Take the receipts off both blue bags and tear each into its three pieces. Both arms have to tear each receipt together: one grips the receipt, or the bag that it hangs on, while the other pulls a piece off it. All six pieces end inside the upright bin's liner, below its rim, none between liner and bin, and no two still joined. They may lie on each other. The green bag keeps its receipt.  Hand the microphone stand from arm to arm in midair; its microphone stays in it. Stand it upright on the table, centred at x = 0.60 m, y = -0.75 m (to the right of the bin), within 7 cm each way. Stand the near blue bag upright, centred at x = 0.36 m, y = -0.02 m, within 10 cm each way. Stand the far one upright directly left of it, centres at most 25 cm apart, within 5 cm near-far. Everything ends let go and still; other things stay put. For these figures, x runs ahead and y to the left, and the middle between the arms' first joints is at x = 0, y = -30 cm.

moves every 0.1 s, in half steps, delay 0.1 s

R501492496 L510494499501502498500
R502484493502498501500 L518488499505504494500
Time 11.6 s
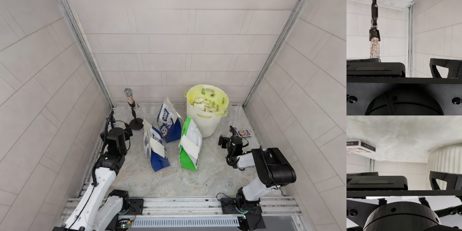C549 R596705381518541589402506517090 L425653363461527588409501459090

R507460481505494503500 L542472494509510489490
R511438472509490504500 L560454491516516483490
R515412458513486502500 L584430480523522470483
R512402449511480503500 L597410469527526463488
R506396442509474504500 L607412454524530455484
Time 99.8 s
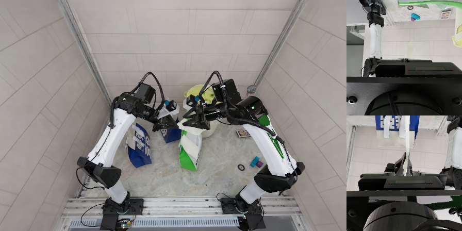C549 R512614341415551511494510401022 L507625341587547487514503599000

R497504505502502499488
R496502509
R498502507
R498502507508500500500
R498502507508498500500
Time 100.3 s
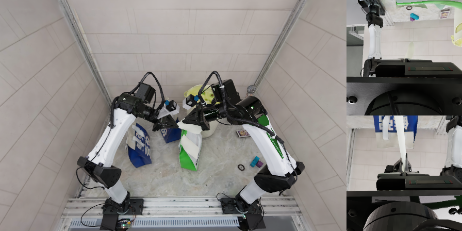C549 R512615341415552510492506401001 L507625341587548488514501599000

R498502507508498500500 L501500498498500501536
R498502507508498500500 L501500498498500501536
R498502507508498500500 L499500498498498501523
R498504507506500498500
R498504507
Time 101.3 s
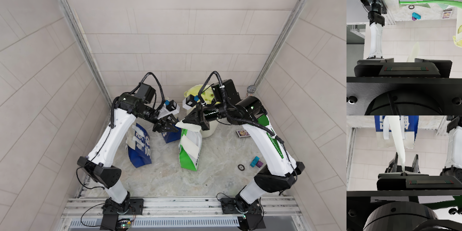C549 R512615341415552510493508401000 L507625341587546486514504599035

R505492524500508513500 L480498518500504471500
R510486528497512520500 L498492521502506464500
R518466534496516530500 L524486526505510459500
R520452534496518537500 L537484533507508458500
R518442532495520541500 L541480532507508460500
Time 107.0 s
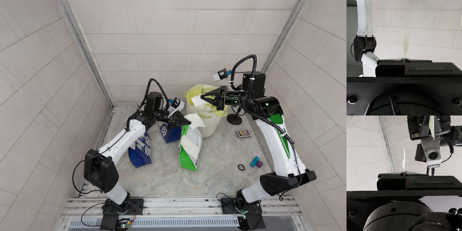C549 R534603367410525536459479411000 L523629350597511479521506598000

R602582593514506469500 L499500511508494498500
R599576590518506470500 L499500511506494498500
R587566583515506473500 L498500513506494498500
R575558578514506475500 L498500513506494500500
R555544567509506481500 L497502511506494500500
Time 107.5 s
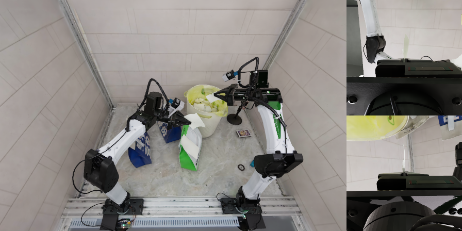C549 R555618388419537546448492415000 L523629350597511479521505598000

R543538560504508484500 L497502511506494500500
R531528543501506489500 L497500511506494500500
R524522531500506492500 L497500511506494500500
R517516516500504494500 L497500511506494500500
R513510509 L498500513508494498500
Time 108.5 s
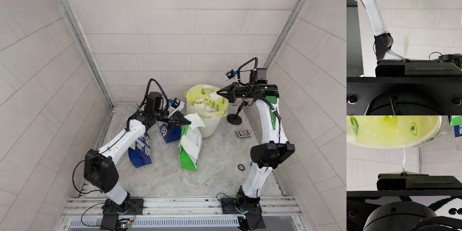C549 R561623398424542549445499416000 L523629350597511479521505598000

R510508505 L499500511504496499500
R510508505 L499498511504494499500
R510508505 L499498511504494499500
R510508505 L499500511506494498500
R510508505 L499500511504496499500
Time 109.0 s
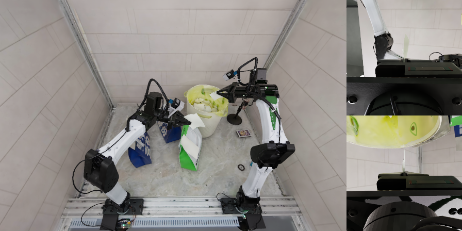C549 R561623398424542549445499416000 L523629350597511479521504598000

R510508505 L499502511504496501500
R507506504 L499502511504496501500
R503504503 L499502511504494501500
L499500511504494499500
L499498511504494499500
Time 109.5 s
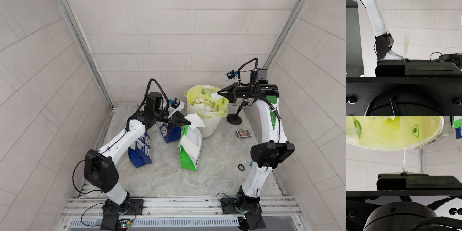C549 R562624398425543550444499417000 L523629350597511479521505598000

L499500511504494499500
L499500511504496499500
L499500511504494499500
R496512507498504499500 L499502511504494501500
R494522516494508495500 L499502511504496501500
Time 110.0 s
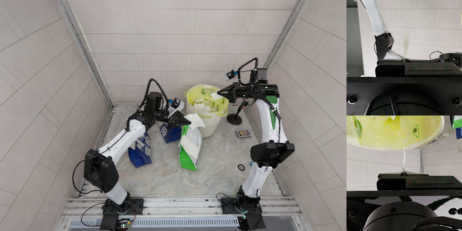C549 R562624398425543550444499417000 L523629350597511479521504598000

R484552538486520489500 L499502511504496501500
R475576557479530485500 L499500511504496499500
R466608575472542481500 L499500511504494499500
R467626587469550478500 L499498511504494499500
R481636585468562476500 L499500511504494499500
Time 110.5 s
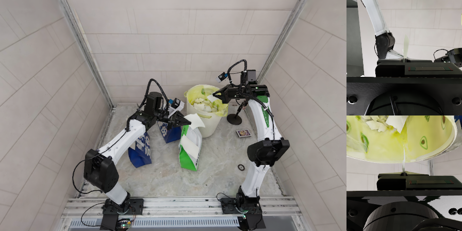C549 R558635405436554554434497425000 L523629350597511479521504598000

R491634578470568475500 L499500511504496499500
R502626562474570476500 L499502511504496501500
R507614552479570477500 L499502511504494501500
R510588541485558484500 L499502511
R511564532490546488500 L499500511504494499500
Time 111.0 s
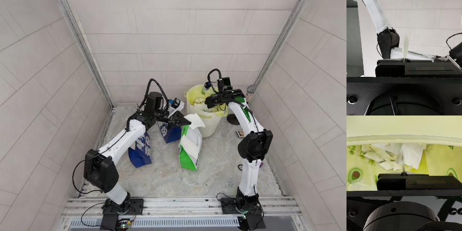C549 R554661416466575557413497452000 L523629350597511479521504598000

R513536521496532493536 L499500511504494499500
R508514514501520498536 L499500511504494499500
R501502510504512499523 L499502511504496501500
R494500508504508501500 L499502511
R493500504502506501500 L499502511
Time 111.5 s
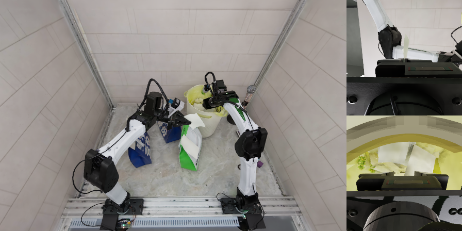C549 R556667418479578558406500465036 L523629350597511479521504598000

R491502505 L499500511504494499500
R490492501506498505500 L499498511504494499500
R489482499508492506500 L499498511504494499500
R490454493514478511500 L499500511504494499500
R487422485519464515500 L499500511504496499500
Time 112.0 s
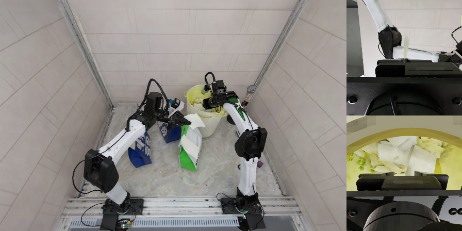C549 R556668418478578558406500465036 L523629350597511479521504598000

R488386472529450521500 L499500511504496499500
R489356462535440527500 L499502511504494501500
R480338445542432529500 L499502511504494501500
R470338432542428529500 L499502511504494501500
R461356411538428529500 L499500511
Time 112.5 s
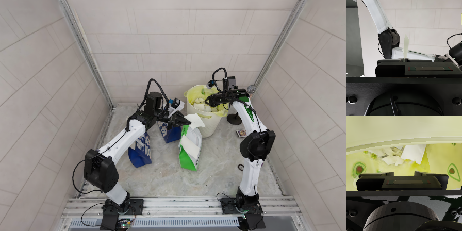C549 R557654415453567557420495440036 L523629350597511479521504598000

R457372396533430528500 L499500511
R456394371524438524509 L499500511504494499500
R457408352519448522509 L499500511504496499500
R456430329509458518513 L499500511504494499500
R455440319505466515509 L499502511504496501500
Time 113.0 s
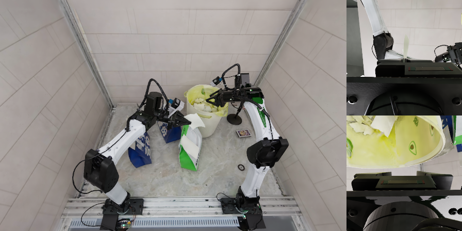C549 R552637398427552545445496417046 L523629350597511479521504598000

R456448315500470515514 L499502511504496501500
R454454315498472513510 L499502511
R453464318496472514513 L499500511504494499500
R455470326493474512508 L499498511504494499500
R453482355493478510509 L499498511504494499500
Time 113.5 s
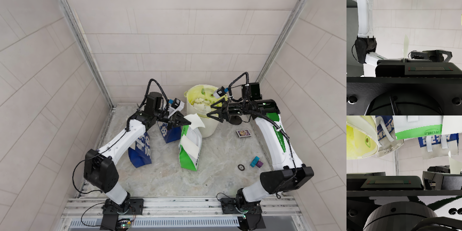C549 R545628365419547534459494409067 L523629350597511479521504598000

R451492383492482509505 L499500511504496499500
R448508430492490507496 L499500511
R448518465492496507495 L499500511
R453520495495500506485 L499500511
R459516508499504504488 L499500511
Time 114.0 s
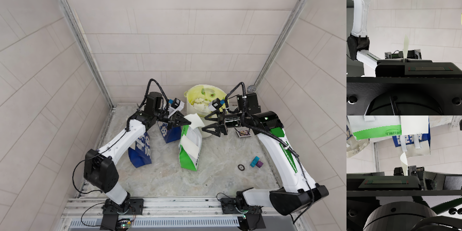C549 R535628348414546523469489405066 L523629350597511479521504598000

R469504509503504503488 L499500511
R478500509503504503494 L499500511
R487498506503504503500 L500502508
R490502503 L500504506
R494504500499502502460 L501504504
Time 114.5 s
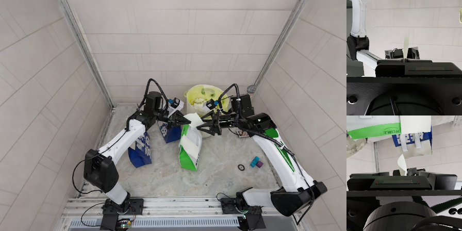C549 R531630349414545524468490406052 L522628351597510480520502598000

R493504498499500502460 L501504504
R494502495499500502468 L501504502
R494502495499500502488 L501506502
R494504495 L501504502
R494502495 L501504498
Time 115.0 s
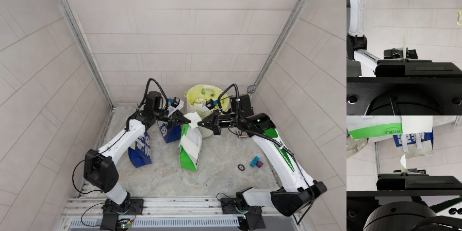C549 R531630349414545525468491406001 L522628352598511481518504598000

R494502495 L501504498
R496502495 L501504496
R500502492 L501504496
R502502491 L501504496
R511500488 L501504496
R520500484 L501504496
R536496481 L501504496
R550492479 L501504496
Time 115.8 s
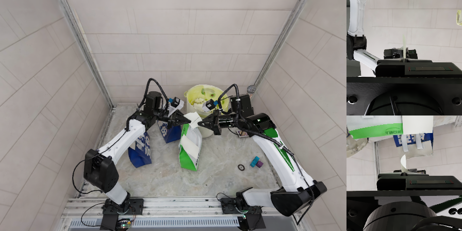C549 R531630349414545524469491405000 L523628352598511482518504598000

R568480489497502505500 L499504498
R564464490502498506500 L499504496
R559454516508498506500
R553464547506498505500 L499504498494500502500
R546482586506504505500 L499504498492500502500
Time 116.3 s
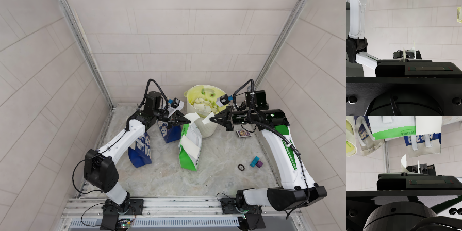C549 R546625355416545532461492408000 L523628351598511481519499598000

R541490611507508504500 L500504500492500502500
R538488622510512505500 L499504498492500502500
R536478631516514506500 L499502498492500502500
R536476623516516504500 L500502500492500502500
R535480613513516502500 L499502498490500503500
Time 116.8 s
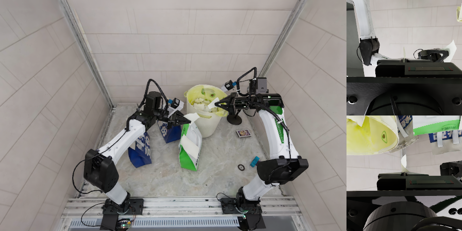C549 R556625380420543541453495412000 L523628351598511481519499598000

R531486591506514500500 L500504500490500503500
R530492573504514499500 L499502498490498503500
R522498548499512498500 L500502500490498503500
R516502527496510499500 L500504500490498503500
R508500512496506499500 L500504500490498503500
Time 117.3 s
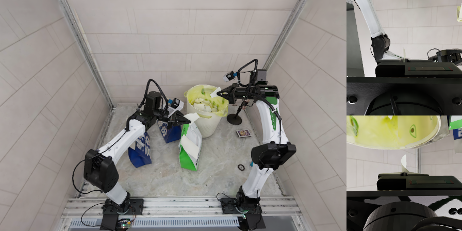C549 R561624397424542549446501416000 L523628351598511481519499598000

R504498505 L499504498490498503500
L500504500490498503500
L500502500490498503500
L500502500490500503500
L500502500490498503500
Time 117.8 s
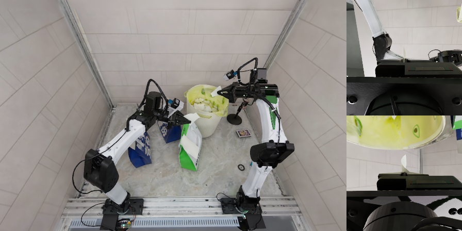C549 R562624398425543550445501416000 L523628351598511481519499598000

L500502500490498503500
L500502500490498503500
L500502500490498503500
L500502500490498503500
R498512507498504499500 L500502500492500502500
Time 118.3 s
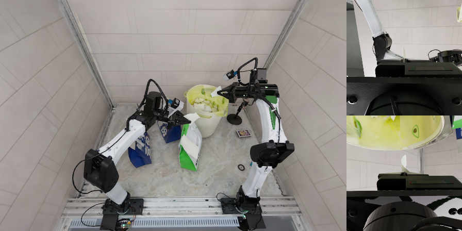C549 R562624398425543550444499417000 L523628351598511481519499598000

R494522516494508495500 L500502500494500502500
R484552538488520489500
R475576557483528484500
R466606575475538480500
R467618587474548474500
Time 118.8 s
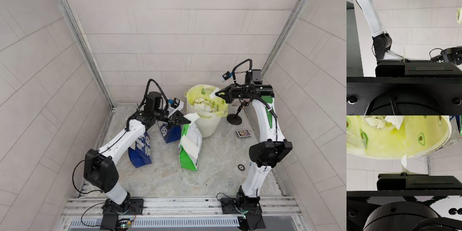C549 R560632403432551553437496423000 L523629351598511481519501598000

R479630583471558473500
R489634576473564472500
R499626561476566474500
R505614553480566475500
R507586540488554481500
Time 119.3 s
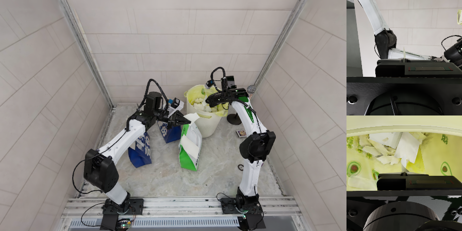C549 R554657414460572557415494447000 L522629351598511481519502598000

R509562531493542483500
R508534521499526490536
R506512515503516495536
R499500511505508496523
R494496508506504498500
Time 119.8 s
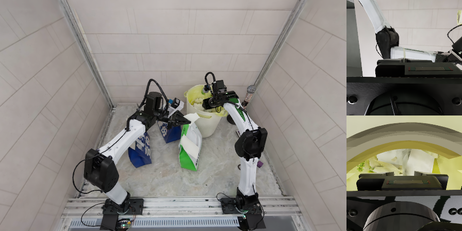C549 R556668418478579557406498466035 L523629351598511481519502598000

R492498507
R490498507
R488488503509492502500
R487478500509488504500
R488452493517474508500
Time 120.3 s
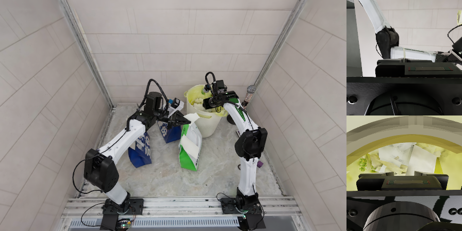C549 R556668418479579558405499468036 L523629351598511481519502598000

R485420484522460512500
R488388472530446518500
R487356462538436522500
R478344446543428525500
R468342432545424526500
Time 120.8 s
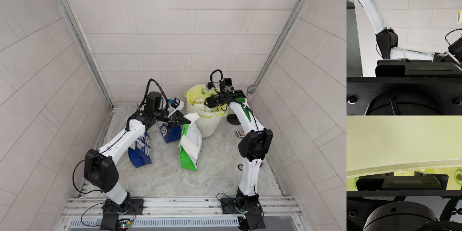C549 R557659417460571557415493448036 L523629351598511481519502598000

R457356410541424526500
R453366397538426524500
R446378374534434523509
R443386356530444523509
R439400334523454520514
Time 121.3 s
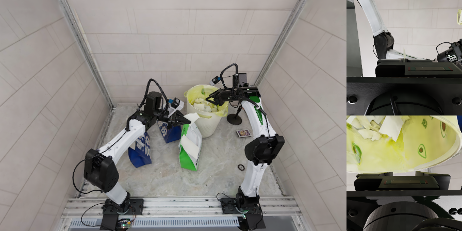C549 R553639404431553548440494420042 L523629351598511481519502598000

R436408325518460518509
R434420324513464517513
R430428325511466518509
R436438331507470517513
R440442338507474517509
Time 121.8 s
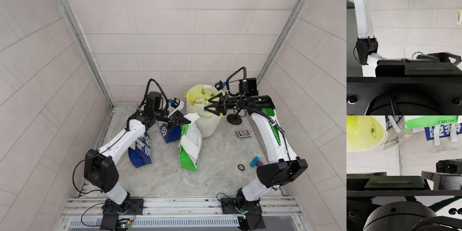C549 R542624373418543537457495410063 L523629351598511481519502598000

R441452369505478515509
R440466397504482513505
R439484443503488510496
R441502478502494506495
R451508502503500503485
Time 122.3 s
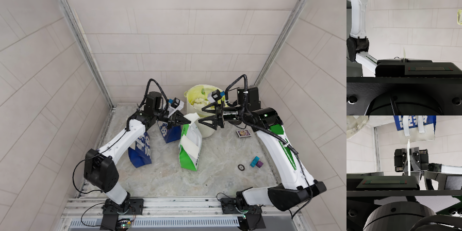C549 R530618351411537526470494405070 L523629351598511481519502598000

R455508511505502503488
R467508514505504503488
R474506512505502503494
R484504509505502503500
R488498503507500502500
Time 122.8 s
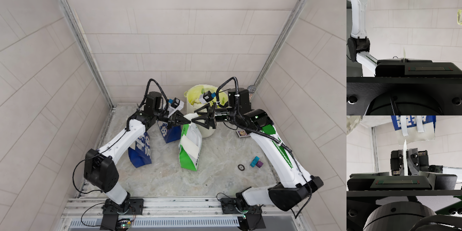C549 R524620352411536526469493405052 L523629351598511481519502598000

R492498500507500502460
R493500498507498502460
R493500496504498501468
R493500498504500501488
L500498494
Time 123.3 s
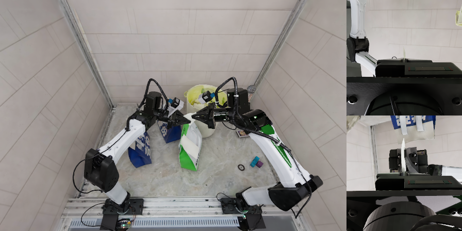C549 R523620352410535525471493405002 L522629352597511480519504598000

R500500506 L503498503
R500500506504504501500 L504498505504494501500
R500500506504504501500 L504498505504494501500
R500500506504506501500 L504498505504494501530
R500500506502506501500 L504498505504494501530
R500500506 L503498503504496501520
hold
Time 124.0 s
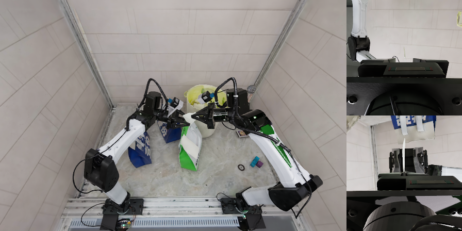C549 R522620352410536526470493405000 L522629352598511481519505598029

L501496498
L501496496
R505496496506498500500 L495496497502498499500
R510492493 L487496500502494499500
R532482489 L472494504500484500500
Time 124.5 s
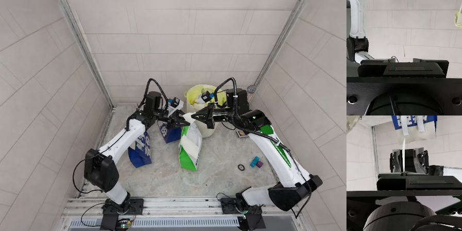C549 R523621353411536527469493405000 L522629353598511482518503598029

R550474485 L459496508498474501500
R569464488504498501500 L447498518495458506508
R581454491509498502500 L443498527492446509507
R584464515508498500500 L455506540486436515507
R578484540504500499500 L465520550478428517500
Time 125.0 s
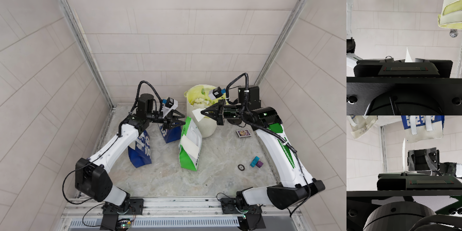C549 R535616357412535533463495407000 L515628355599514502498503600037

R571514577501504496500 L472536560471422521506
R567536601498508494500 L473550564464418525500
R564538611500510494500 L475554564462416526506
R562530613502512493500 L469548565464414525500
R555516601504510493500 L463536567470412525506
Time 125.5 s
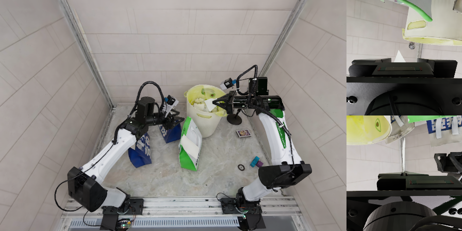C549 R552621378418539542453495412000 L512632364586530541454512588046

R550512594506510492500 L460534570472410525500
R540510574504510493500 L458544571468410526506
R531510557500510492500 L456556569466408527500
R521506537498506494500 L452556564466408527505
R516504525498504494500 L448554557467410529500
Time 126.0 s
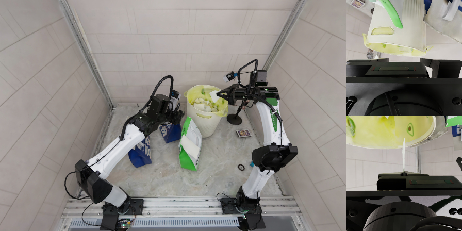C549 R561624396423541549445498416000 L511635375553549569417513554054

R510506507 L446550551471414527506
R506506500 L444550544471418527500
R505504496 L447556532474428524505
R503502497 L449560525476438524500
R503500497 L453568518479452521500
